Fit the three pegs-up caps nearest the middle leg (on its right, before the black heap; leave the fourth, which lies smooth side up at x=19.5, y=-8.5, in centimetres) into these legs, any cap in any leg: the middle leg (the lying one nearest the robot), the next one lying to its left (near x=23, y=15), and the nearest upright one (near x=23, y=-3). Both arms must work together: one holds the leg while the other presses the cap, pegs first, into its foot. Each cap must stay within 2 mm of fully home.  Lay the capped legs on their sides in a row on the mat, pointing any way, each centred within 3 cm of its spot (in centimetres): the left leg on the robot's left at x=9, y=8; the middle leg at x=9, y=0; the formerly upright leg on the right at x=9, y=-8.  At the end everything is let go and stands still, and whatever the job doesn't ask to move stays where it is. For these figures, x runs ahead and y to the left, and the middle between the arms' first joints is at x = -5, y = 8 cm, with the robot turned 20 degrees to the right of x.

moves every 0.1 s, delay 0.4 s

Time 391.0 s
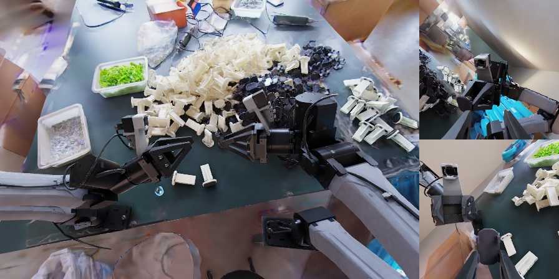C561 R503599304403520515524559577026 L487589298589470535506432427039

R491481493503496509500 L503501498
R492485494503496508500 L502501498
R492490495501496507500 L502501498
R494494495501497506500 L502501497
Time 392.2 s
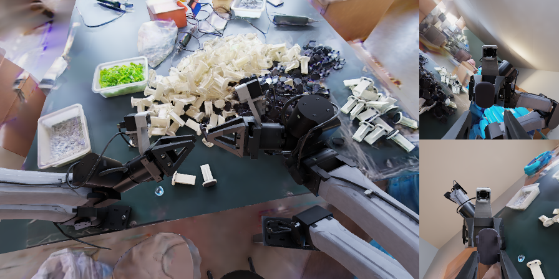C561 R494587301400499506504563577026 L488588298589469534505433426039

R499500497
hold
hold
hold
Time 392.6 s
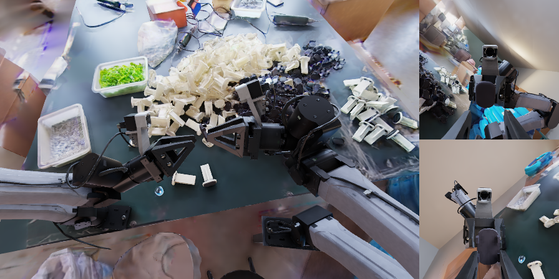C561 R494587300400498506503563577026 L488588298589469534505433426039

hold
hold
R495503498497497499500
R491505497495496498500
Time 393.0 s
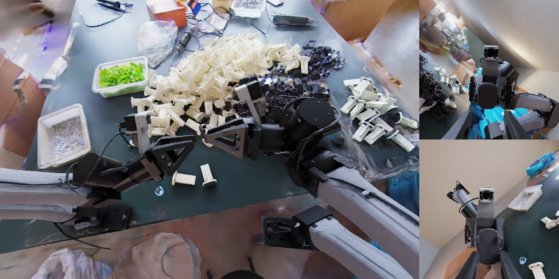C561 R494586300400497505502563578026 L488588298589469534505433426039

R491505498495496498500
R492503499496497499500
R493500500497497499500
R492499499498496499500
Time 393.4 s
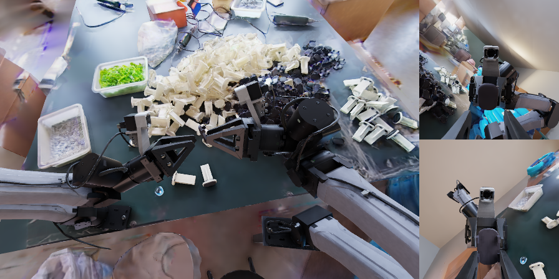C561 R493587299400497504501563577026 L488588298589469534505433426039

R492498499499497499500
R491496499499497500500
R492494499500497500500
R493494499500497500500
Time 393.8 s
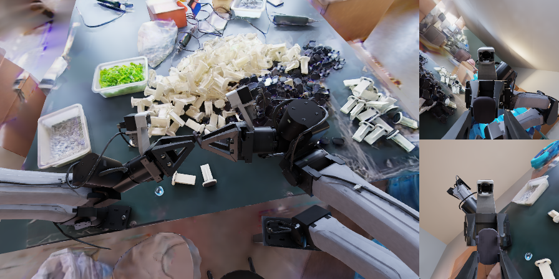C561 R490590298400499499499567574026 L488588298589469534505433426039

R494495497499496499500 L501501498
R494495496499496499500 L501501498
R494495496499496499500 L501502498
R495496496499496499500 L502502498
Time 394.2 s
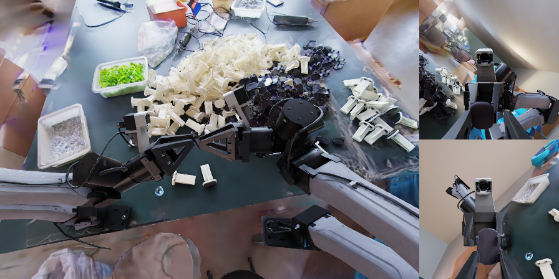C561 R489591298400499499499568573026 L488588299588468535505433426039

R495497496499496499500 L502503497
R495497496499496499500 L502503497
R495497496499496499500 L502503498
R497496497499497500500 L502503498
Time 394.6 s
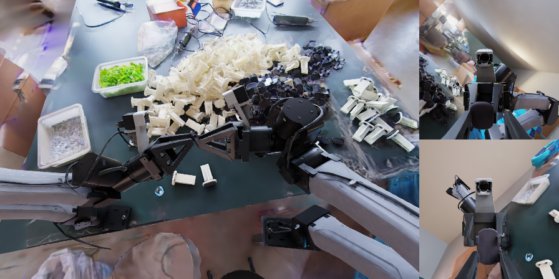C561 R489590298400499499499568574026 L488588299588468535505433426039

R499495497500498500500 L502503498
R500494498501499500500 L502503498
R502493499 L502503498
R502493499 L502503498
R502493498 L502503498
R502493498 L502503498
R502493498 L502503498
R502493498 L502503498
R502493498 L501503498
R501494498 L501503499
R500494498 L501503499
R500495498 L501503500
R500496499 L501502500
hold
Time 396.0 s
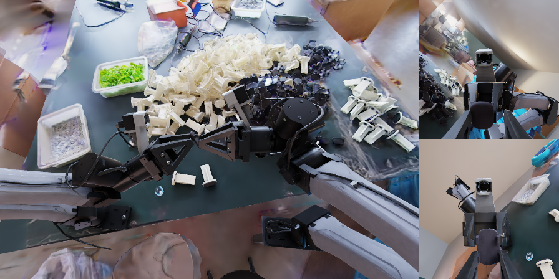C561 R489590298400499499499568573026 L488588298588468535505433426039

hold
L499498501
L499498501
L499498501
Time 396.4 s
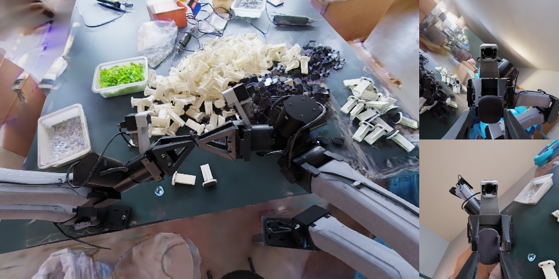C561 R489588297400499497497567574026 L488589298589469534505433426039

L499498501
L499498501
L499498501
L499498501
L499498501
L499498501
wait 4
R498502502
R495504502498500499500
R495504502
R496504503
R497502502
R497501501
R497501501
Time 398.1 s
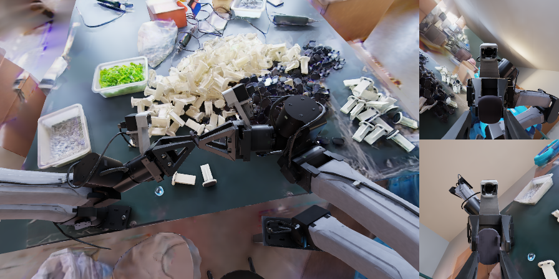C561 R489588298400499497497567574026 L488589298589470534505433426039

R497501501
R498501501
hold
hold
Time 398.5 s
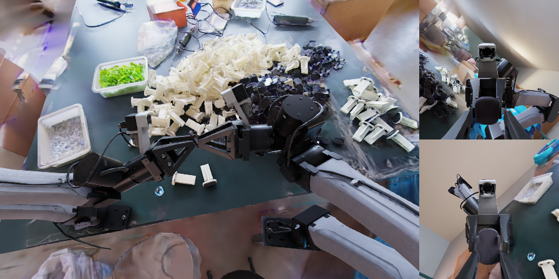C561 R489589298400500497497568573026 L488589298589470534505433426039

hold
hold
L499499500500500500483
L499499500500500500483
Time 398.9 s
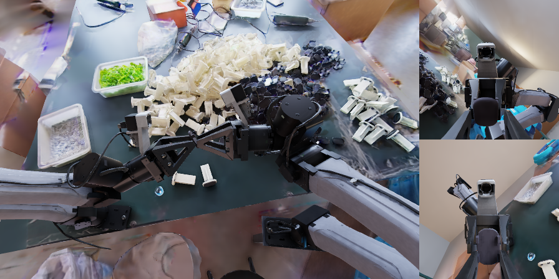C561 R488589298400500497498568573026 L488589298589470534505433426039

L499499500500500500491
L500499498
L500499498
hold
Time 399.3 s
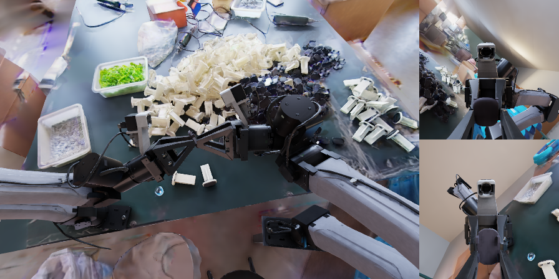C561 R488589298400500497498568573026 L488589298589470535506433426029

L500499499500500500506
hold
hold
hold
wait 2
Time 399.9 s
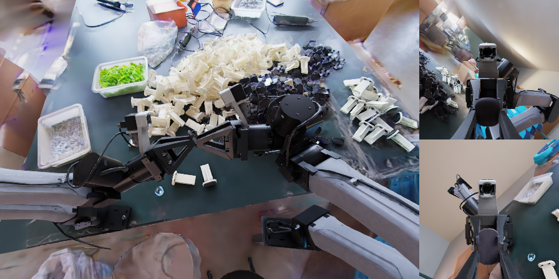C561 R488589298400500497497568573026 L488589298589470535506433426027

hold
R501501500500499500526
R501501500500499500526
R504500500500499500515 L498501500
R509499501 L497505500
R514499503503497497500 L494512494501503504500
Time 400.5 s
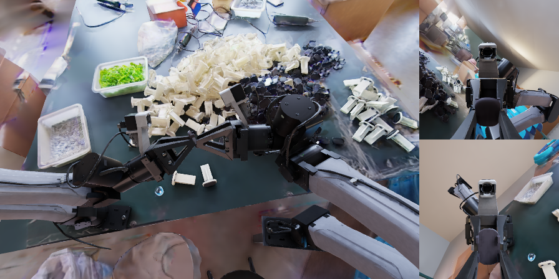C561 R488589298400500497497568573032 L488589298589470535506433426027

R516501502506493493500 L491519488503507506500
R515504505509490488500 L493527480506512509500
R512509503512486485500 L499539476508516514500
R509520500511483482500 L504544476510517518500
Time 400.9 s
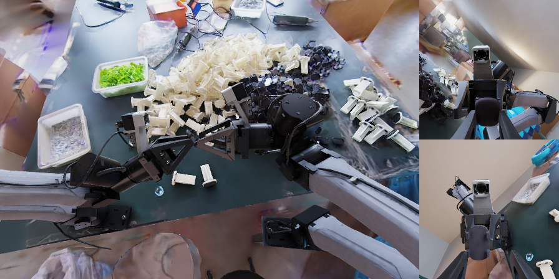C561 R489589300400500498499568573052 L488587298588468534505433426027

R509528496509482480500 L505543476512518519500
R509529493510481480500 L506544476512519520500
R509526494511481479500 L505546477512520521500
R509525494512482479500 L505545478512521521500
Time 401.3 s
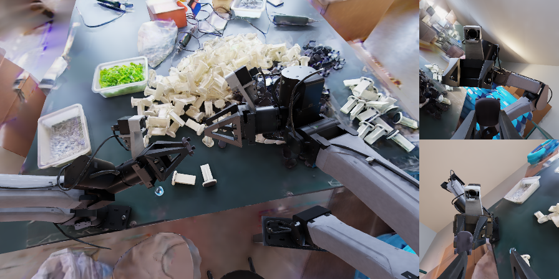C561 R493588307401512496504557582052 L486588293592468524498437423027

R509525492512484479500 L504542479512521520500
R508523493511484479500 L503536480511520518500
R505521496511485480500 L503531482510518516500
R503520499510485480500 L502529484508515514500
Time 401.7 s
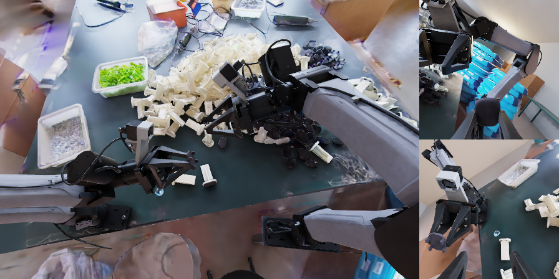C561 R493594312407533485502544590052 L487594287597477505491446416027

R503521500510486479500 L501528486506512513500
R503520501510486479500 L500527489504508511500
R503520502510487479500 L500525491502506509500
R504520503510487479500 L499521494501504507500
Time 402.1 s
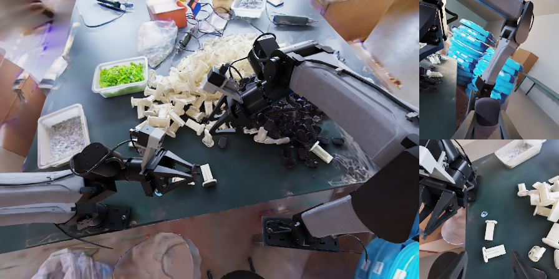C561 R494600314417552481497530595052 L488599283599488488484453413027

R504521504510488478500 L499518497501503506500
R504521504510488478500 L499518498500502506500
R504521504510488478500 L499518498500502506500
R505521505510488478500 L500518499499502506500
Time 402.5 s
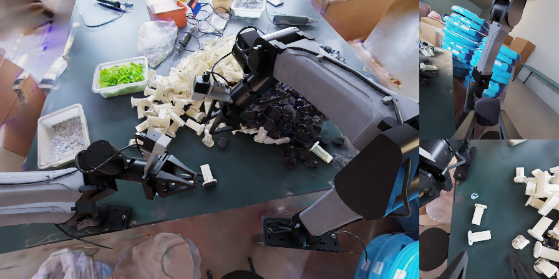C561 R494606318431570482489515598052 L488602279598495479479456412027

R505521506511489478500 L500518499499502506500
R505521506511489477500 L500518499499501506500
R505521506511489477500 L499515499499501505500
R504521508512489477500 L499510500499500504500
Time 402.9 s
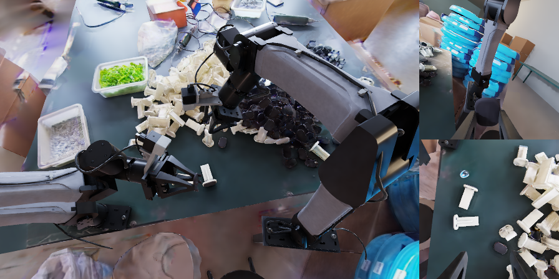C561 R493612323451586488477501597052 L488602279597495478478458412027

R505521509512489477500 L499508500499500503500
R505520510513489478500 L499506500
R504519512514488478500 L499504500
R503518513516488480500 L499503500
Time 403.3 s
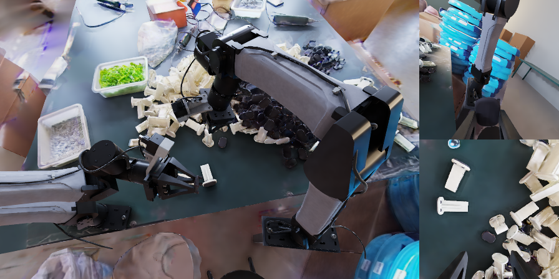C561 R492617326470595497465492593052 L488605278597498476478457413027

R501518514517488481500 L499502500
R501518514517489481500
R503522512517489479500
R504523510515490480500
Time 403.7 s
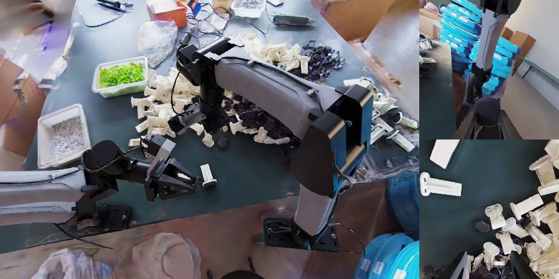C561 R493623328491599508451489587052 L488606278597500476479456413027

R505521509513492482500
R505515507509495486500
R505514506506497488500
R505515504504497489500
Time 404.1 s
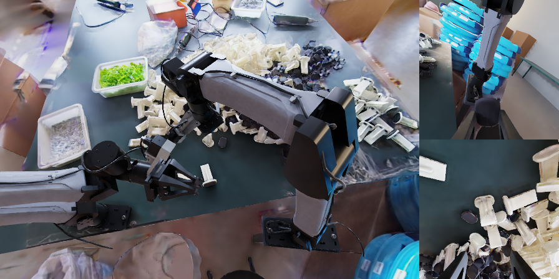C561 R491626332503597523440483578052 L488607278597500476479456413027

R504515501503497490500
R504515499501498491500
R504516498500498492500
R505515498499499493500
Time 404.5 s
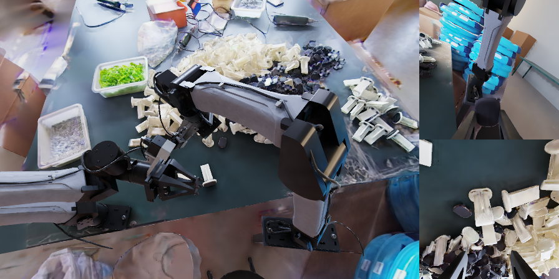C561 R491629335513593535432482571052 L488607278597500476479456413027

R505513497499499494500
R505511496499500495500
R505511495499500495500
R504511495498500495500
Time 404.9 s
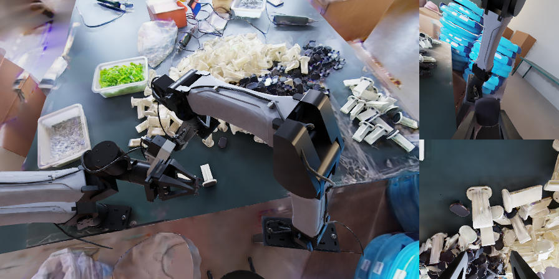C561 R491631336517591538430484569052 L488607278597500476479456413027

R504510495498500495500
R504509496498500496500
R504505497
R503502497
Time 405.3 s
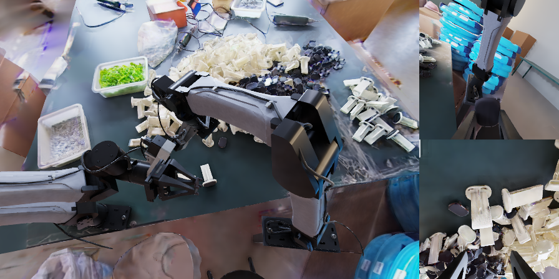C561 R491632336518591539429484569052 L488607278597500476479456413027

R502500498
R502500498
R502501498
R502501498
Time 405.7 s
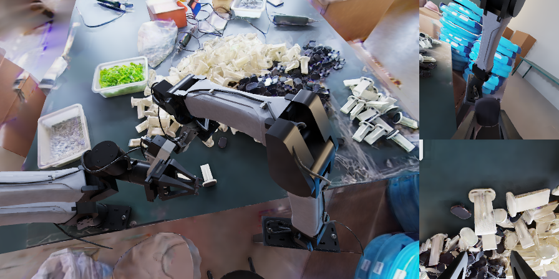C561 R492634336520590538429487569052 L488607278597500476479456413027

R502501498
R502500498
R502500499
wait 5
R499507502499501499500
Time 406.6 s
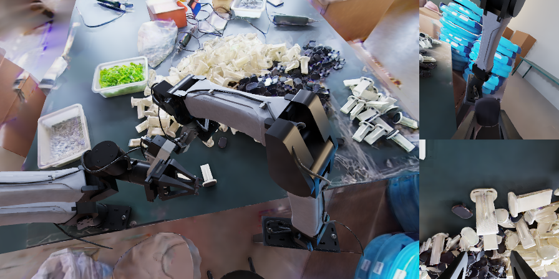C561 R492634335521590537428488569052 L488607278597500476479456413027

R499514503498501498500
R499519503497501497500
R499518504498501497500
R498509505
R498506505500501500500
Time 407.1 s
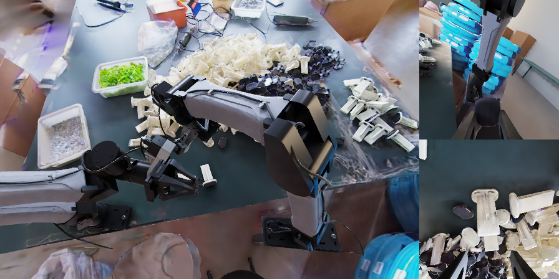C561 R492636335522590536428490569052 L488607278597500476479456413027

R497505505500501500500
R497504506
R497505506
R496503506501501501500
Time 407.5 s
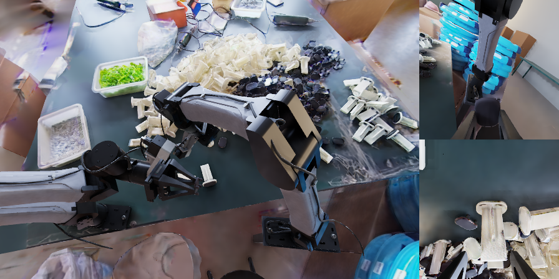C561 R493642334527591532428497569052 L488607278597500476479456413027

R496502506
R496505507501501501500
R496505507501501501500
R495503507
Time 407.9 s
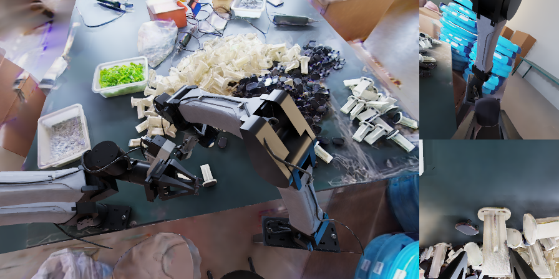C561 R493645334529591531428499570052 L488607278597500476479456413027

R495499508
R495496508502501503500
R494495508503501503500
R494495508503501503500
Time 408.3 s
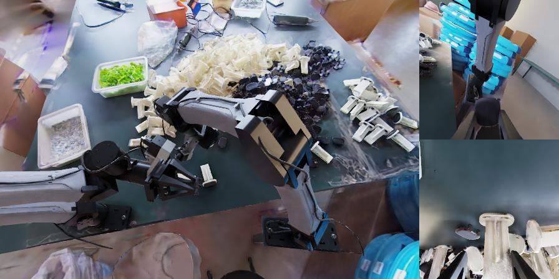C561 R494647334531591529428502570052 L488607278597500476479456413027

R494495508502501503500
R495496507502501502500
R497498504
hold
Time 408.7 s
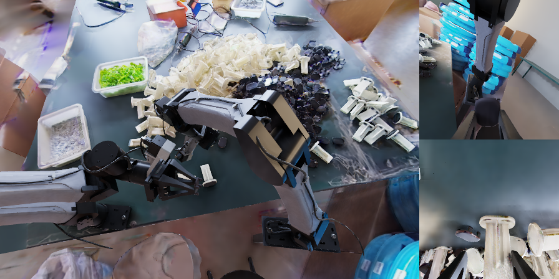C561 R494648334531591529428503570052 L488607278597500476479456413027

hold
hold
R500501500500500500468
R500501501500500500468
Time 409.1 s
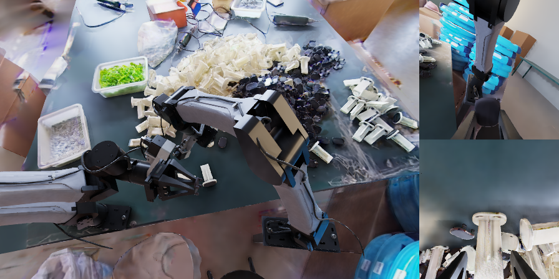C561 R492647335530591530429500570052 L488607278597500476479456413027

R500500500500500500483
R500500500500500500491
R500500500500500500491
R500500500500500500491
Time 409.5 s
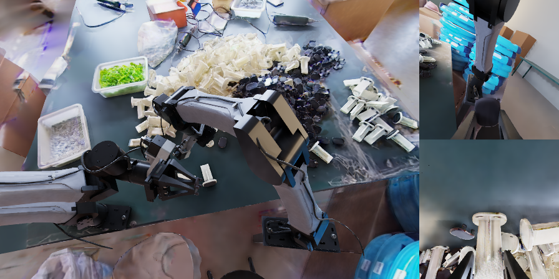C561 R492647335530591530429500570037 L488607278597500476479456413027

R500494500
R500488500
R500483500498501504490
R503479498496503508490
R507478494493505514490
R507474490490506520490
R507470486490506525490
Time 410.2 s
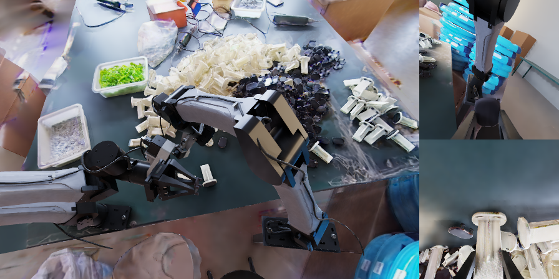C561 R491646336529591531429498570029 L488607278597500476479456413027

R505470483490506528490
R503475482490504529490
R499479483491504531490
R498481483492503532490
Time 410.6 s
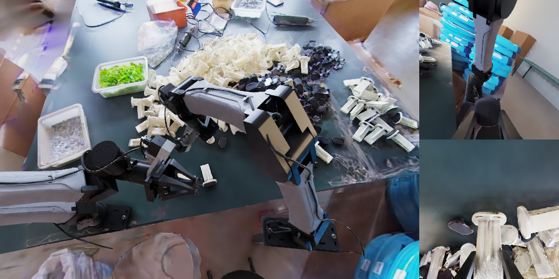C561 R494644338524593526433497574029 L488607278597500476479456413027

R497481484494502533490
R495479486495501534490 L502503513496498500500
R494478487496500535490 L503507525492496500500
R493477488497499535490 L504511536486493501500
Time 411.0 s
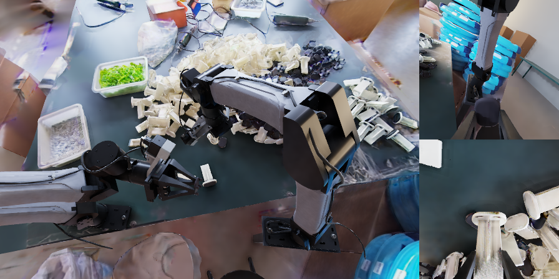C561 R500639334504599514444490582029 L488607278597500476479456413027

R493477488498498535490 L503511538482493500500
R488478490500496528490 L502503524486496498500
R488477490501496529490 L502500523485496497500
R490476489501496531490 L503499524484495496500
